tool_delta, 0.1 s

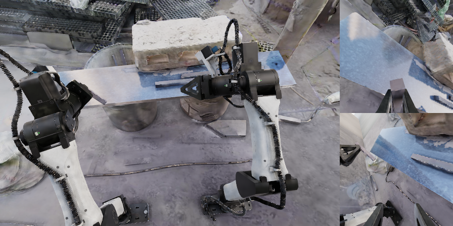R 43 485 389, -86 44 27, 51 64 58, 42. L -280 474 384, -4 51 86, 76 -54 36, 15. Camera 920, -2 85 53, 100 2 0

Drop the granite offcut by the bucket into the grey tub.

R500500500500500500499 L562549537495520531485
